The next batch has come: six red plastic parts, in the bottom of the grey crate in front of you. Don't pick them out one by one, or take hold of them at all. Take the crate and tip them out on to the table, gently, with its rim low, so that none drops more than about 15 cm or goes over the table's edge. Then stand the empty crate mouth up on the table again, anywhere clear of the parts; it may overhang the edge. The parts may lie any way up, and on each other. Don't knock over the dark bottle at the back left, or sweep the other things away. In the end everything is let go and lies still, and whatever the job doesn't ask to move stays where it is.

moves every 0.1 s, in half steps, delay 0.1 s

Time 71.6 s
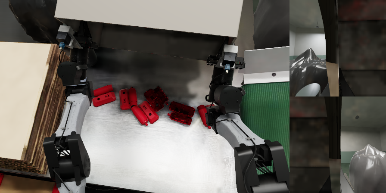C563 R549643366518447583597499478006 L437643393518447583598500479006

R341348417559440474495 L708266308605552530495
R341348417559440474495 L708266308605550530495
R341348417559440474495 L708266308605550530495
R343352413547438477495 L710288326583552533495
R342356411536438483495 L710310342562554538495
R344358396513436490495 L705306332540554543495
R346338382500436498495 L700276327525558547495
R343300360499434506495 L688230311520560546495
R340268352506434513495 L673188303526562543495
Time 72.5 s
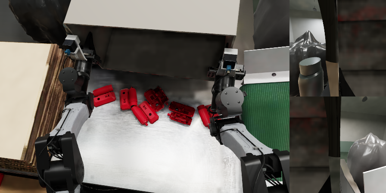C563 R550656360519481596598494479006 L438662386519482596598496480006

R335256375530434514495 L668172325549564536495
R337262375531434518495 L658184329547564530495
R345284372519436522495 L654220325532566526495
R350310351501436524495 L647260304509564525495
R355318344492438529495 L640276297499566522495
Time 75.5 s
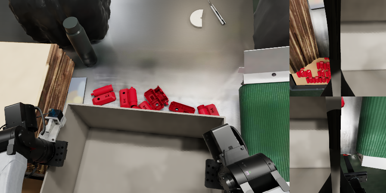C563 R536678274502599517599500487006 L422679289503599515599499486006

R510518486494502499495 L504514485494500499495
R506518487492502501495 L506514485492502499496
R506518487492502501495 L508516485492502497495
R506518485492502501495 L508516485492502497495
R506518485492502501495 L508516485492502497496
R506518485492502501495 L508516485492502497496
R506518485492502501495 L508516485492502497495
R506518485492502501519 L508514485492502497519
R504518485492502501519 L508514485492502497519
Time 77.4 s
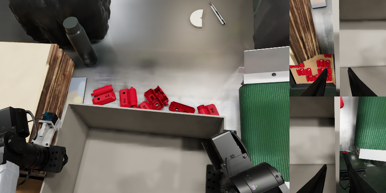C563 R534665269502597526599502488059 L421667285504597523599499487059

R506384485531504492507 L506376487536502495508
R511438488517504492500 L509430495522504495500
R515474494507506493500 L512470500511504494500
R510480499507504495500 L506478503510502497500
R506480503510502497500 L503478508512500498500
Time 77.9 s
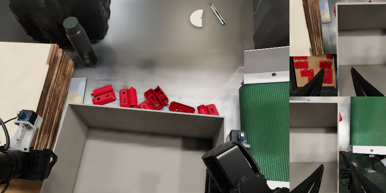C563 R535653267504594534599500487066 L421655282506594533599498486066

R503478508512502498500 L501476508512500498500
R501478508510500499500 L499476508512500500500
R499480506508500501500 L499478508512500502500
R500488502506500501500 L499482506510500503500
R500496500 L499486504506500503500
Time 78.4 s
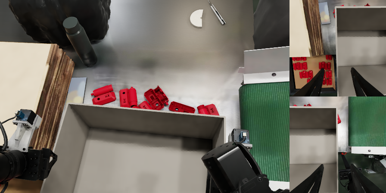C563 R535651268506592538599499486066 L422653282507593536599498486066

L499492504
L499498504
hold
hold
hold
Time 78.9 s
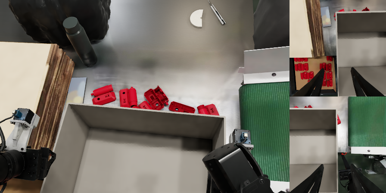C563 R535650268506592539599500486066 L421652283506592538599499486066

hold
hold
hold
L498504498
L498504498
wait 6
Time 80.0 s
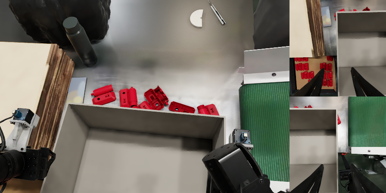C563 R535651268506592539599500486066 L421652283506592538599500486066

hold
hold
hold
hold
hold
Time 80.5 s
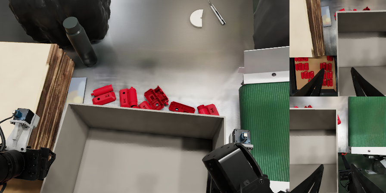C563 R535651268506592539599500486066 L421652283506592538599499486066

hold
hold
hold
hold
hold
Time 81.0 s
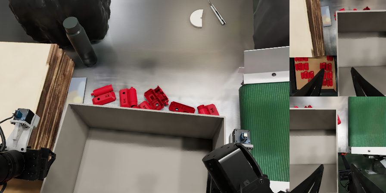C563 R535651268506592539599500486066 L421652283506592538599499486066

done
